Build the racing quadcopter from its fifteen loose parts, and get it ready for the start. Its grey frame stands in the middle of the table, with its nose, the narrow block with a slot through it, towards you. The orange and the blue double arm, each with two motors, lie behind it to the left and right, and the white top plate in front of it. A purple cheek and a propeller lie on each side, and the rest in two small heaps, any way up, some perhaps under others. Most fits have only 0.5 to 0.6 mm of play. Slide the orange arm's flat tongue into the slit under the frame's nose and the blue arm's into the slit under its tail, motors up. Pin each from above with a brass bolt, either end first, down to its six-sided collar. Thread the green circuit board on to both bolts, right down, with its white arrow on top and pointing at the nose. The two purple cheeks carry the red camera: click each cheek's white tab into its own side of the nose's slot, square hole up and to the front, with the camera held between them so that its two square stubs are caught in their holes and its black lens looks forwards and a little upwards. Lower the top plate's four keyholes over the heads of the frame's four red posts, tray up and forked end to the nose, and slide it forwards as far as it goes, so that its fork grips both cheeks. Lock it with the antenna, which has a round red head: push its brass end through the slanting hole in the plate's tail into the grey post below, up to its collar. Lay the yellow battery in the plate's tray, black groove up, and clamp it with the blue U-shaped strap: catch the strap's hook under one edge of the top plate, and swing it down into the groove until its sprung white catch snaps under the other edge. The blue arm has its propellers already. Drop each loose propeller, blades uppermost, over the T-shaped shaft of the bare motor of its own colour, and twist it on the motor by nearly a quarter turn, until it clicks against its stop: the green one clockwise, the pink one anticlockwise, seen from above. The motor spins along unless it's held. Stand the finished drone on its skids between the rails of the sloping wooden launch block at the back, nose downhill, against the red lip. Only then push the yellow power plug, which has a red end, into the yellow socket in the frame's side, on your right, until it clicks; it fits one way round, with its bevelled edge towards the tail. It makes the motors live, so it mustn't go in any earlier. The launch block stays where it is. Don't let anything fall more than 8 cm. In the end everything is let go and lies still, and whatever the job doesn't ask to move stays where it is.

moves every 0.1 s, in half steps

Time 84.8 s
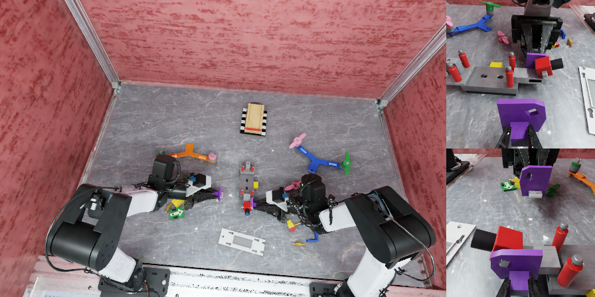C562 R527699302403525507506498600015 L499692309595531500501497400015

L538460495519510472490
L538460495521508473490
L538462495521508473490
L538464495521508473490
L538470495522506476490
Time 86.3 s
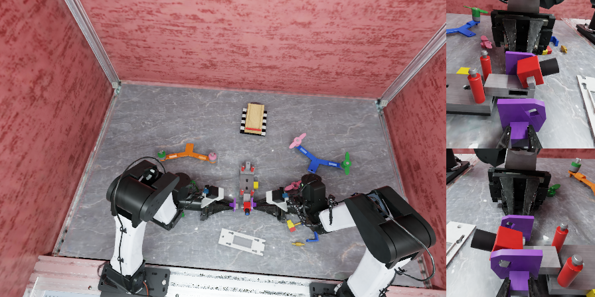C562 R527699302403525507506498600015 L511702303598520496497493400015

L509478504516504491490
L508478506516504491490
L507480505512504494490
L503486502508502496490
L501490498505502496490
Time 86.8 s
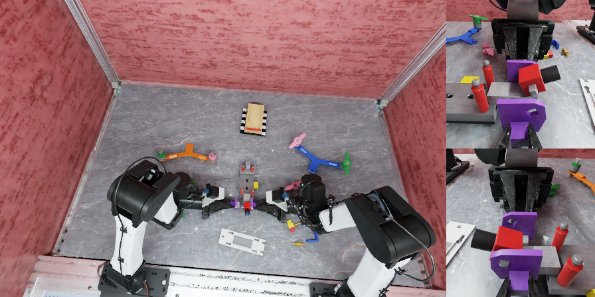C562 R527699302403525507506498600015 L512700304598517496496498400015

L499492497
L499494497
L498498496
L498500496
hold
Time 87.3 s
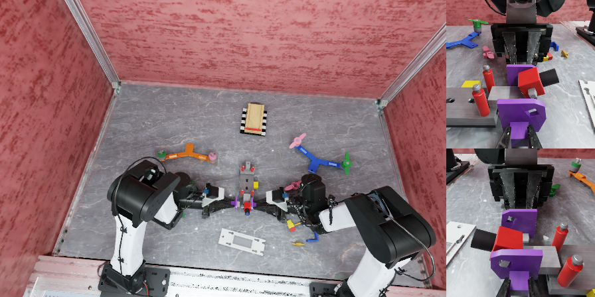C562 R527699302403525507506498600015 L512699304599516496496500400015

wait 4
L503502499
L508502498499502502490
L512502501
L516502501
L514502505
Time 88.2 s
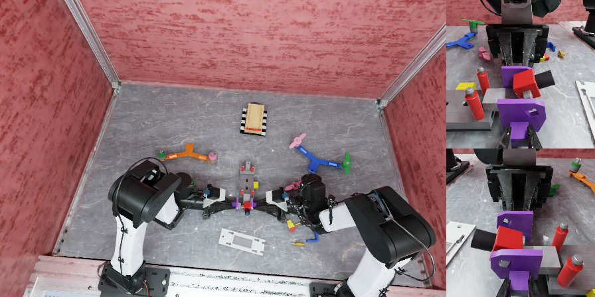C562 R527699302403525507506498600015 L513699303598516494494500400015

L510502507
L504504508
L504504508
L504504508
L504504508
L503504507
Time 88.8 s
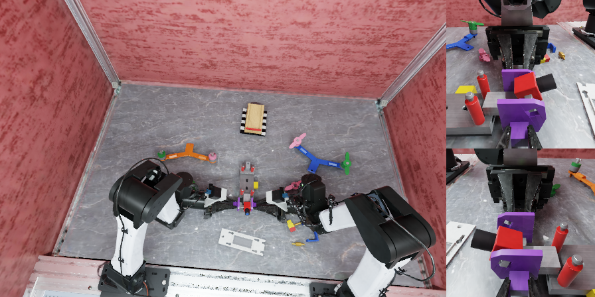C562 R527699302403525507506498600015 L514699303598516494493500400015

L501504506
L501504503
hold
hold
hold
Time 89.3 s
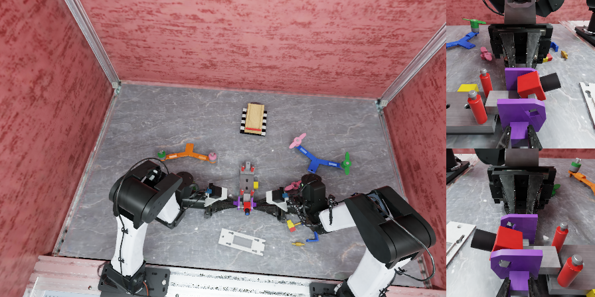C562 R527699302403525507506498600015 L514699304598517495494500400015

hold
L501500498
L503500499
L506502499
L506502502
L506502499
L506500499
L506500499
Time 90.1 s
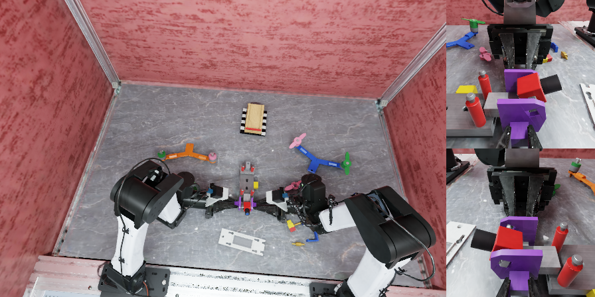C562 R527699302403525507506498600015 L515699304598517494494499400015

L504500501
L503500499
L503500499
L503500499
L503502499
hold
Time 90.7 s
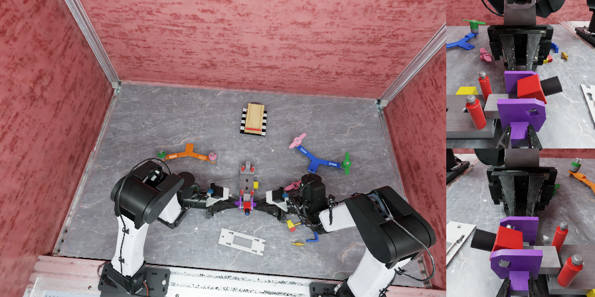C562 R527699302403525507506498600015 L515699304598516494494500400015

hold
hold
hold
L500504500
L503504499501498503490
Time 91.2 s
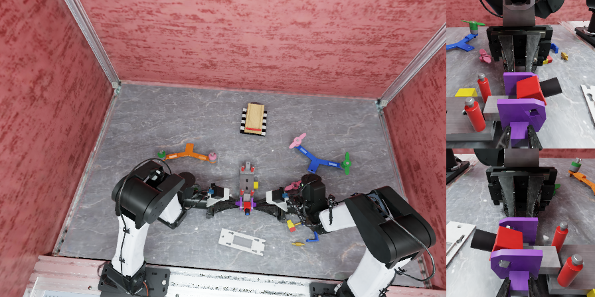C562 R528699302403525507506498600015 L516699304599516494494501400015

L504502501
L506504499
L506504499
L506502499
L506502499
L506502499
L506502499
L506502499
L506502499
L504502498
L506502499
L506502499
L504502498
L504502498
L504502498
L502504501
L498506503501498503490
L498504503
L498506503
L502506501
L504504501
L506504499
L506504499
L506504499
L506504499
L506504499
L506504499
L506504499
L506504499
L506504499
L506504499
L506504499
L506504499
L506504499
L506504499
L506504499
L502504501
L498506503
L498506503
L498506503
L502506501
L504506501
L507504500
L507504500
L507504500
L507504500
L507504500
L507504500
L507504500
L506504499
L502504501
L496504502
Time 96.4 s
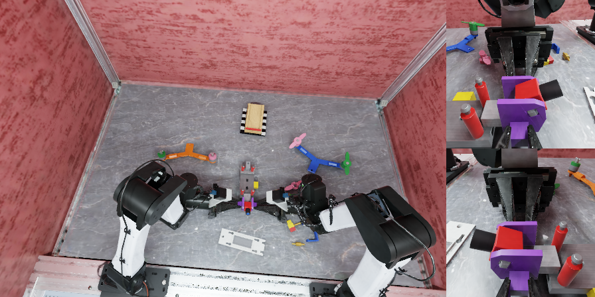C562 R528699302404525507507498600015 L517699304598517495494502400015

L497504501
L497504501
L497504501
L496504499
L496504499
L497504501
L498504499
L498504499
L500502500
L502502501502498501490
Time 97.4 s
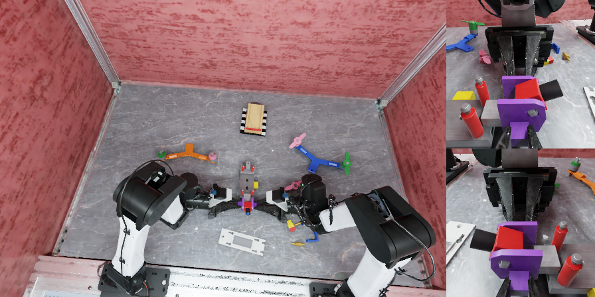C562 R528699302404525507507498600015 L517699304598517495494502400015

R497498498 L504500498
R495498497500498500490 L506500499
R495498497 L504500501
R495498497 L504500501
R495498497
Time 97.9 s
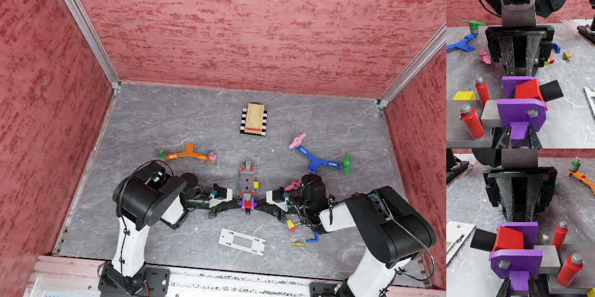C562 R528699302404525507507498600015 L518699304598517495495502400015

R495498497
R495498497
R495498497
R495498497
R497498498
R497498498
R497498498
R497498498
R497498498
R497498498
R500500500 L501500503
R502500501500502500490 L498500503
R502500501500502500515 L498500503500500500524
R502500501500502500515 L498500503500500500524
R502500501500500500513 L499498502501500498519
R502496497 L501484498507504493500
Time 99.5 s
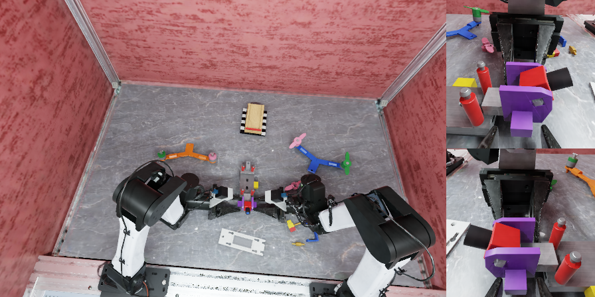C562 R528700303404528509509498600029 L517702304598522498499497400038

R502492494499496504500 L504476498511506491500
R502492494499496504500 L504476498512506489500
R501492496501496506500 L503476499511506491500
R501492496501496506500 L504478498510506490500
R499492494499496504500 L502484497507506493500
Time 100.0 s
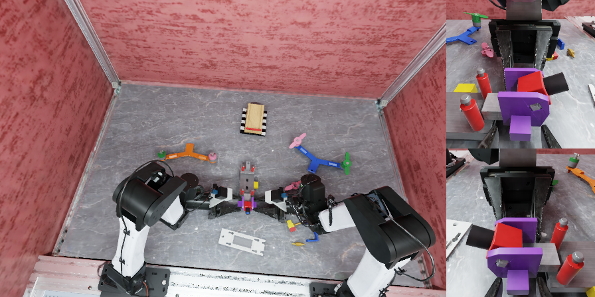C562 R527700302404527508508498600029 L517701304598519497497500400038

R501494496 L501488498506504495500
R501496498 L500496500
R513488492497498501500 L488490496497502501500
R525478488494498498500 L475482495493502503500
R537470485488500496500 L462476491490502508500
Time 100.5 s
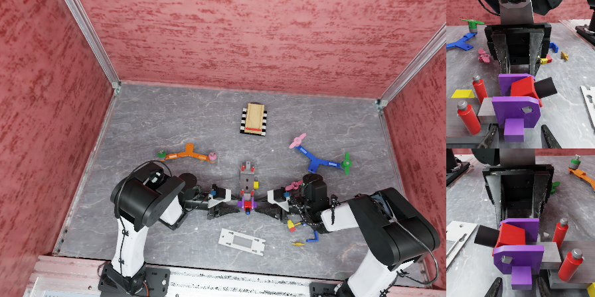C562 R529698302404526507507501600029 L516698303598518495495501400038

R541462480485500494500 L454468492489502509500
R531460487482502490500 L457472495488502511500
R521458498481504485500 L461484493485504514500
R507456536486508478489 L465498495483502517500
R504460568490516469490 L467500502483502517500
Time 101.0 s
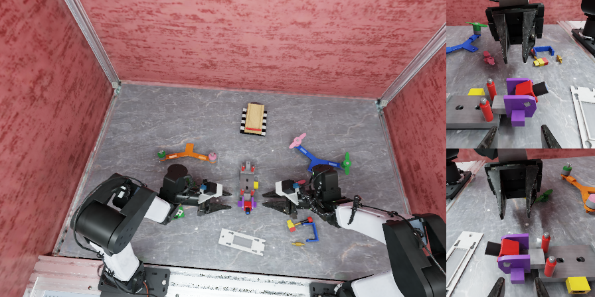C562 R533687305405530508510505599023 L509691304597522494495499400038

R497470610495522462483 L469500510486500517500
R490476630498524457488 L469500513489500516500
R480492644505520462485 L468500507487500518500
R473514644506516467492 L468500507487500518500
R483552612501512474500 L467498506488500521500
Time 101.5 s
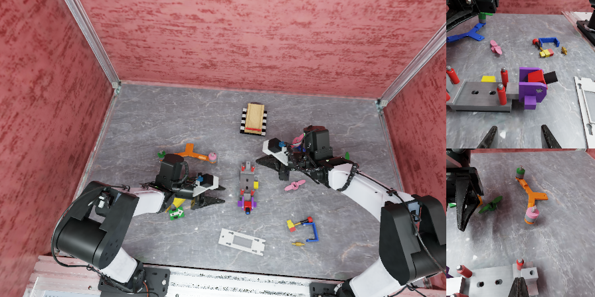C562 R528679334412543520520497598000 L504690309595530495496496400038

R493574583498510479500 L465498508488498521500
R501576540494508484500 L464500507487498525500
R505566518495504487500 L461504507485496529500
R503536509500504490500 L454506510484496533500
R502514511506502492500 L450508509484496537500
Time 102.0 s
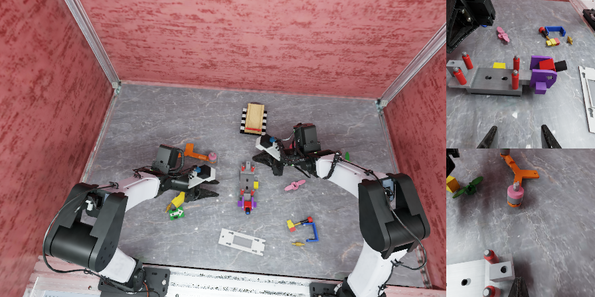C562 R528691340415549519523503597000 L499689313592539495497493400038

R502504511507502493500 L443510509481496545500
R502504511507502493500 L438514508477494550500
R502504511507502493500 L427520508473494559500
R500504510507502493500 L416528505469492566500
R502502508506502495500 L402530508464492577500
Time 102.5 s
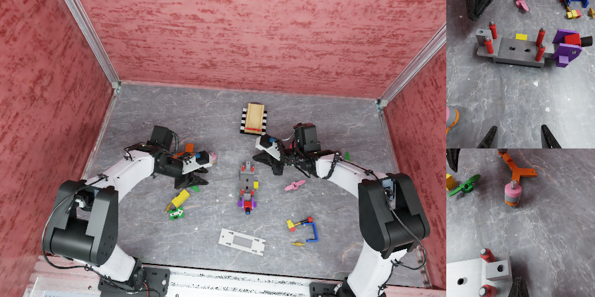C562 R528692341416550520524501597000 L489688323577564498505491401038

R500502507505500496500 L389528508461492585500
R498500503 L380522522461492587500
R496498502 L371516528462494590500
L375518550468494578496
L380520568475496568500
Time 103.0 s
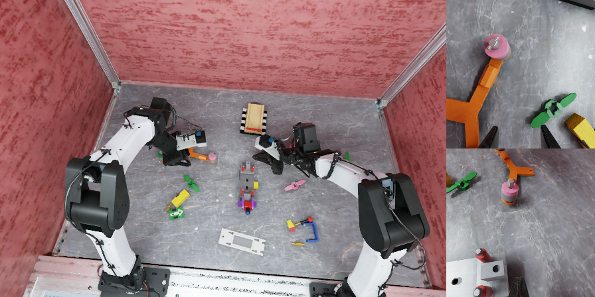C562 R528692342417551521524498597000 L472689341543590496517488402036

L391530566480494550500
L402536556482494536500
L425538514480496525500
L446534487479498517500
L465520466479500512500
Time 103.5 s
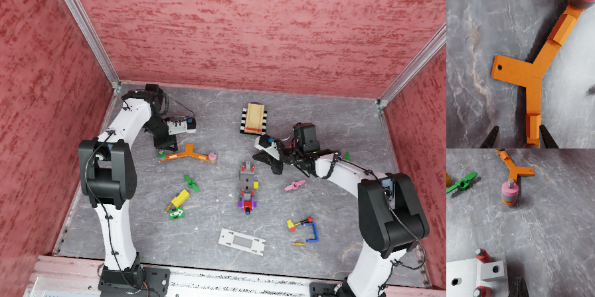C562 R528692342417551521524498597000 L460696355529596497523490403035

L478508465482500509500
L481504467482500509500
L481504467483500507500
L481504467483500507500
L483502469484500509500
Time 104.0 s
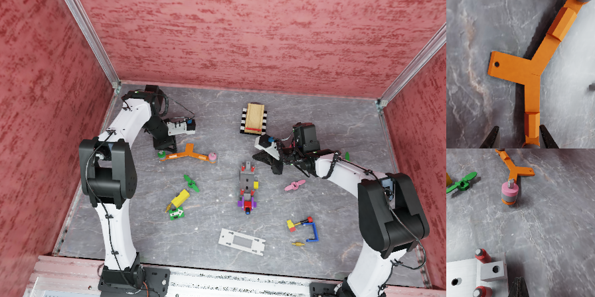C562 R528692342417551521524498597000 L459697355528596495523488403035

L483502471485500507500
L490500476487500505500
L493500483491500503500
L496500488494500501500
L500500493
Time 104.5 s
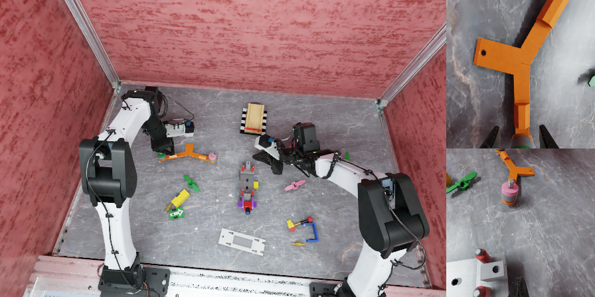C562 R528692342417551521524498597000 L457697352525596490523484404035

hold
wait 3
R491512499
R483520500
R480522501
R482520505
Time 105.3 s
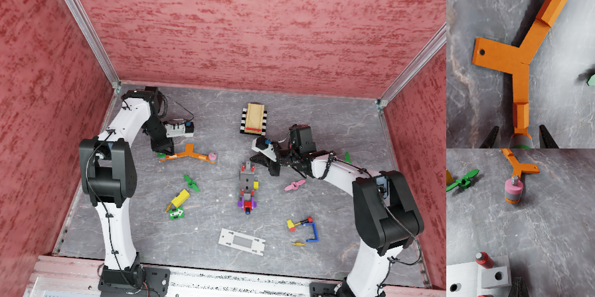C562 R526695341416551519522500598000 L457697351525596489523483404035

R486516510
R492512512
R493512510
R494512508
R496512509
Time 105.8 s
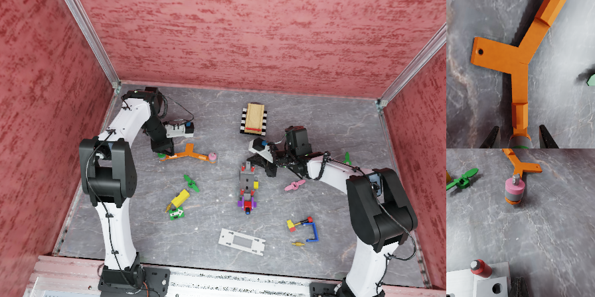C562 R524697341416550519522500598000 L457697351525596489523483404035

R498512503
R501512496499504497500
R502510497
R503512495
R503512495
R503510495
R503510495
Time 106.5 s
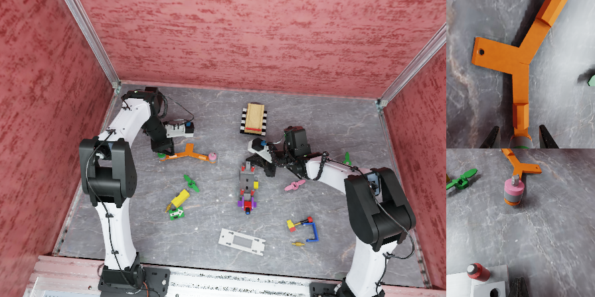C562 R523697341416550519522499598000 L457697351525596489523483404035

R503510495
R503510495
R503506495
R501502496
R501500496
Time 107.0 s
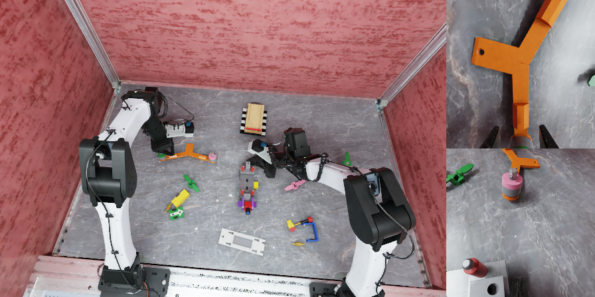C562 R524699341417551521524499597000 L457697351525596489523483404035

R499498497
R498498496
R498498496
R499498497
R499498497
R499496497
R499498497
R499498497
R499498497 L502512497497502508500
R499498497 L506522495495502514500
R499498497 L505530493495504518500
R499498497 L502532494495502518500
L495530497495502514500
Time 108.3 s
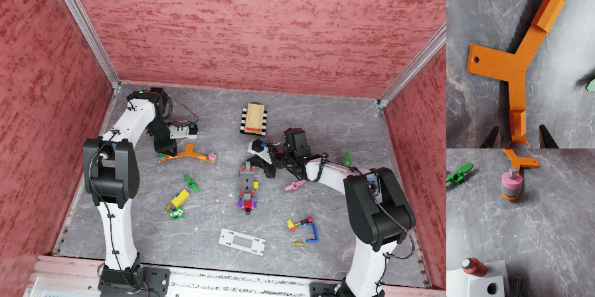C562 R524699341417551521524499597000 L459698351522597489521484404035

L487526498496500512500
L488530499498498510500
L490536500496498509500
L490536500497498508500
L490536500497498508500
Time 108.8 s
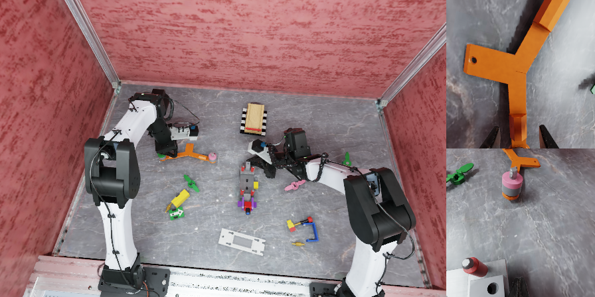C562 R524699341417551521524499597000 L459700351520597489522484404035

L491540496497500508500
L491538496494500508500
L491532499497500508500
L492526502497500508500
L491526499497500508500
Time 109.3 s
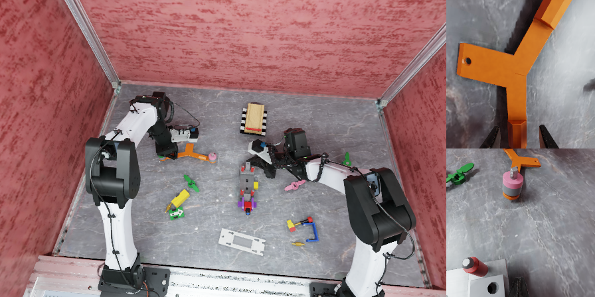C562 R524699341417552521524500597000 L459702350520597489522484404035

L491524499495500507500
L491524499494500508500
L491522499494498508500
L493520500495498507500
L496510502
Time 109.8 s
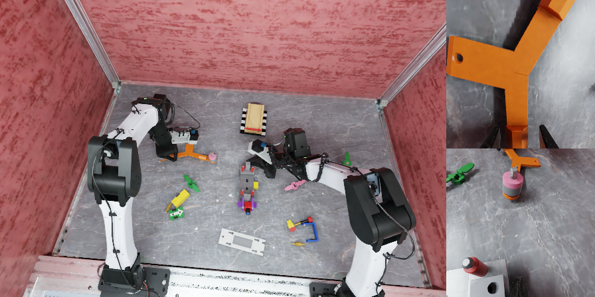C562 R524699341417552521524500597000 L458705349518597486523482404035

hold
L499496504
L502496504
L502496504
hold
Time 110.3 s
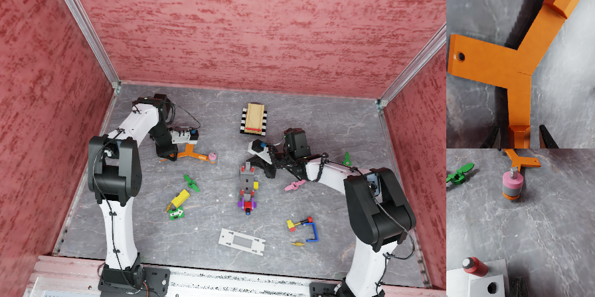C562 R524699341417551520524500597000 L457705350517598487523483404035

hold
hold
hold
L499502497500500500473
L499502497500500500473
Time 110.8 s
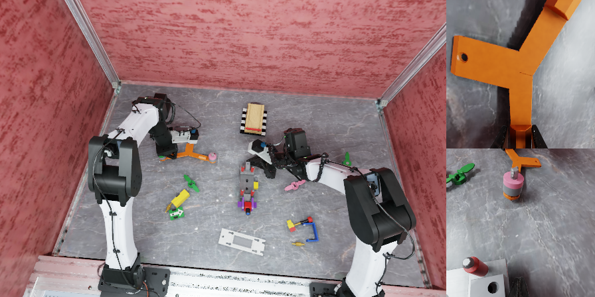C562 R524699341417551520524500597000 L458705350517598487523483404019

L499502497500500500487
L499502497500500500492
L501502498500500500492
L501502498500500500492
L501502498
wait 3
L499482497
L499462497500502500490
L487446484503502499490
L474430467506500499490
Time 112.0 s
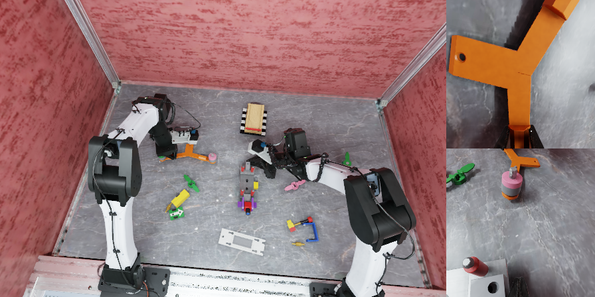C562 R524699341417551520524500597000 L457705349517598486523482404017

L471414422507496500490
L473402384510492500490
L493406359513490499490
L514418357516486499490
L539438359516482501490
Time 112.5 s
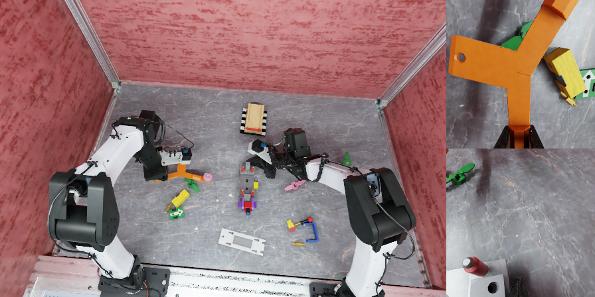C562 R524699341417551520524500597000 L455691320516598488528484405017

L557454362516480501490
L573464373519476501490
L581470383523472499490
L598476400528474495490
L613482411528476491490
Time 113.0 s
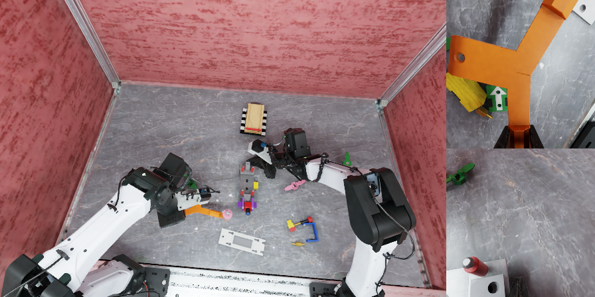C562 R524699341417551520524500597000 L472687290515599499530494405017

L636490419526490484490
L655496425522500479490
L656514450514506483490
L653530472510508490490
L626534522507498493490
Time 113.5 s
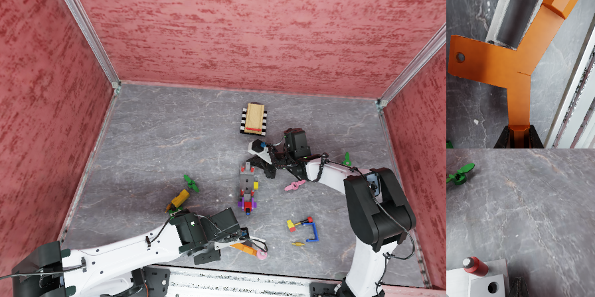C562 R524699341417551520524500597000 L496694271513599501517498401017

L613522559511490488490
L588504566511488481490
L568498560511490481490
L548500543510494482490
L539502532510496485490
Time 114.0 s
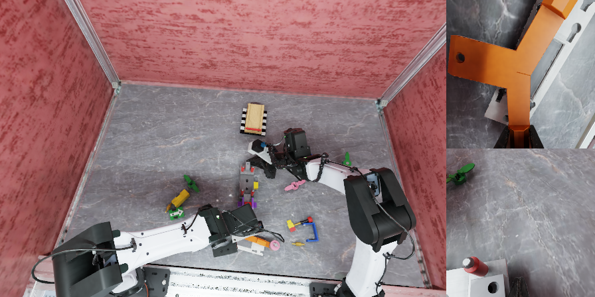C562 R524699341417551520524500597000 L506700277515599503521499402017

L527508524507498490490
L514516519505498496490
L507514515
L507504515505498496490
L513494516505498493490
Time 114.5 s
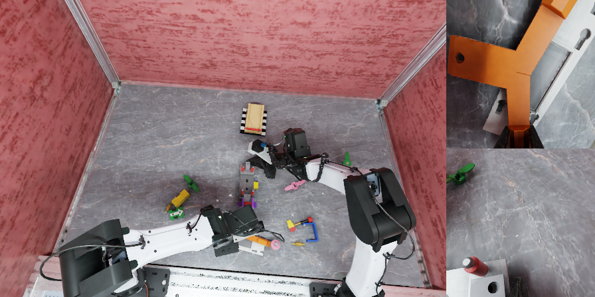C562 R524699341417551520524500597000 L507703277515599503521500402017

L511494515505498493490
L511492515505498493490
L511492515505498493490
L510492514503498495490
L509494511
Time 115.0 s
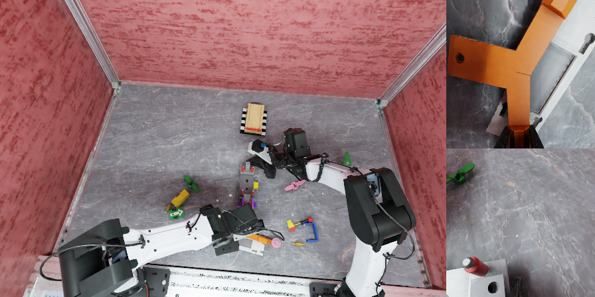C562 R524699341417551520524500597000 L507703278516599504522500402017

L507494507
L508494506
L507494505
L505494503
L506494502
L506494502
L506494502
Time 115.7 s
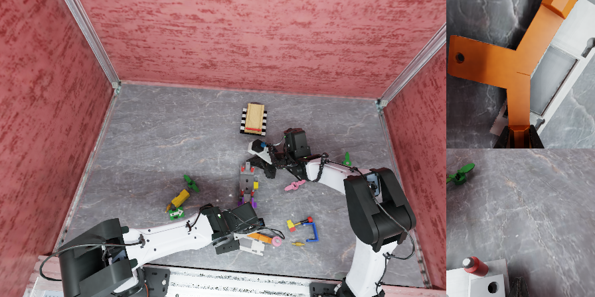C562 R524699341417551520524500597000 L508703279517598505522501402017

L502496501
L500500500
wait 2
L498506503502502501490
L498510506503504502490
L498512513503504502490
L497512518502504504490
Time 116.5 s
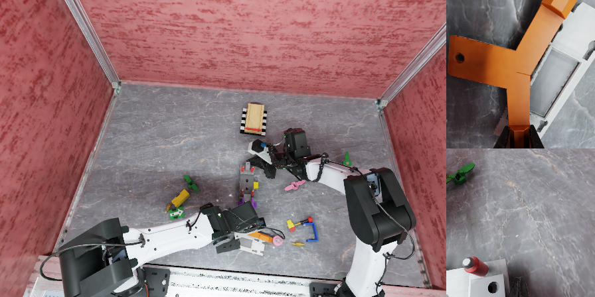C562 R524699341417551520524500597000 L508703280517598506521502402017

L498512523502504504490
L501508523501506503490
L502504528
L501504530
L501506530
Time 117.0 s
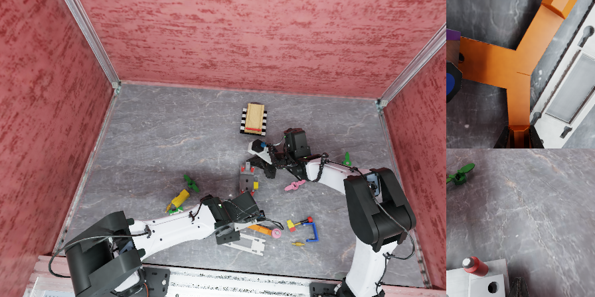C562 R524699341417551520524500597000 L508703287517598507520504402017

L500506524
L500506517
L500506507
L499506504496502502490
L499506504494500501490
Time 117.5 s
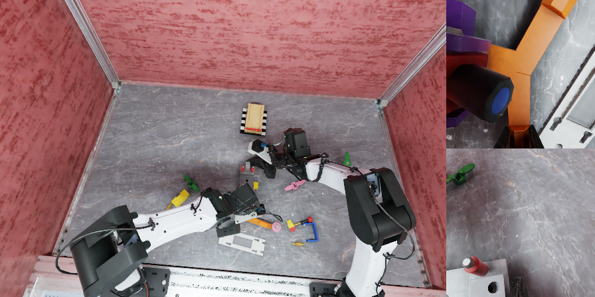C562 R524699341417551520523500597000 L509703291517598508519505402017

L499506509
L500504510494498501490
L501506503
L501506496
L500506493
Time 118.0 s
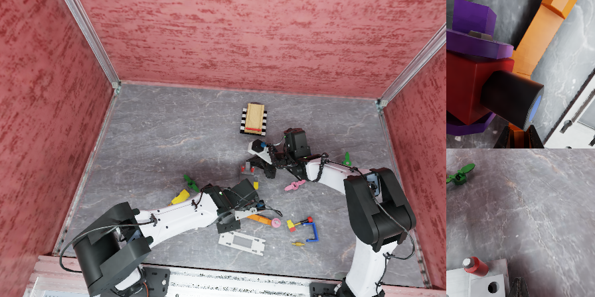C562 R524699341417551520523500597000 L509703293517598508521505402017

L500506493
L500506493
L497504493
L497504493
L496502495
L498502496
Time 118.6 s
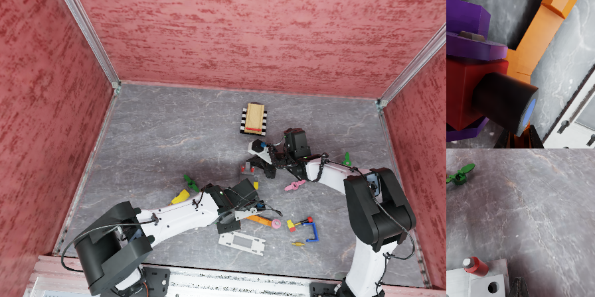C562 R524699341417551520523500597000 L509704293517598506521503402017

hold
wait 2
L498502506
L499502512502500501490
L500502514
L500502514
